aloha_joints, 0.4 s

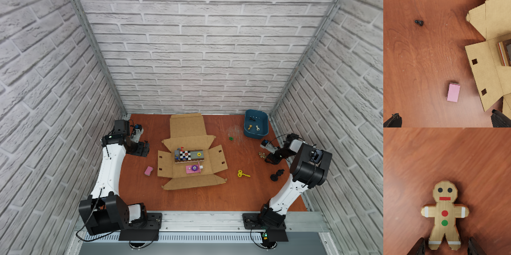R joints -29 111 69 -41 -18 -70, 347 -434 15, 24 22 -95, 68 -74 0, 45. L joints 10 74 70 -62 8 18, 294 327 203, 41 -7 -91, -17 -99 0, 85. Camera -124 64 901, 63 -1 -78, 0 -100 1
[0.178, 1.292, 1.220, -1.081, 0.138, 0.318, 0.91, -0.504, 1.945, 1.209, -0.707, -0.314, -1.229, 0.48]

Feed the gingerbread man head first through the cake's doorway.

[0.178, 1.292, 1.220, -1.081, 0.138, 0.318, 0.90, -0.505, 1.938, 1.191, -0.693, -0.329, -1.236, 0.47]
